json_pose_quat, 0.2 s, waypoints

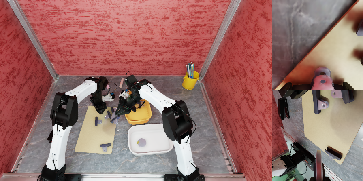R 312 35 154, -26 68 -69, 2 -71 -70, 7. L 420 177 22, -6 8 -99, -82 -57 0, 59. Camera -128 -62 888, 63 0 -77, 0 -100 0
{"right": {"position": [0.312, 0.035, 0.154], "rotation": [0.376, -0.917, -0.060, 0.118], "gripper": 0.007}, "left": {"position": [0.420, 0.177, 0.022], "rotation": [0.022, -0.886, 0.461, 0.046], "gripper": 0.059}}

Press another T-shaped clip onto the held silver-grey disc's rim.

{"right": {"position": [0.312, 0.035, 0.153], "rotation": [0.379, -0.916, -0.058, 0.116], "gripper": 0.000}, "left": {"position": [0.423, 0.173, 0.042], "rotation": [0.015, -0.893, 0.448, 0.034], "gripper": 0.018}}
